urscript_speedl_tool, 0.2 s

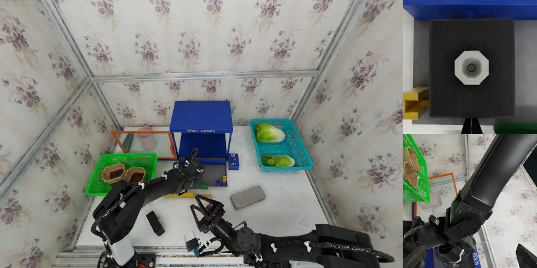R -34 604 209, -72 -20 66, 26 -97 0, 95. L -86 818 395, 0 89 45, 100 2 -3, 0. Camera 860, -2 75 66, 100 3 0

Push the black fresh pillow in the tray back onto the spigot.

speedl(in_tool([0.000, 0.000, 0.000, 0.00, 0.00, 0.00]), a=5) # right
rq_move(0) # right
speedl(in_tool([0.021, 0.001, 0.010, 0.00, 0.00, 0.00]), a=5) # left
rq_move(255) # left
